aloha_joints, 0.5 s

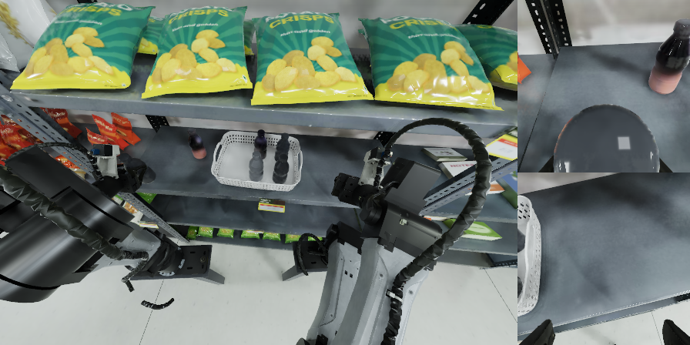R joints -34 14 29 -56 -13 -7, 158 -288 163, 74 -22 -63, -33 -94 -6, 81. L joints 57 74 23 9 57 39, 266 380 124, 92 -12 -36, -14 -99 -3, 56. Camera -85 -2 561, 59 -4 -81, -4 -100 2
[0.999, 1.288, 0.404, 0.153, 1.001, 0.674, 0.60, -0.587, 0.240, 0.512, -0.982, -0.235, -0.121, 0.87]

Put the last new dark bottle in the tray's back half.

[0.485, 1.213, 0.376, 0.449, 1.112, 0.293, 0.16, -0.587, 0.240, 0.512, -0.982, -0.235, -0.121, 0.87]
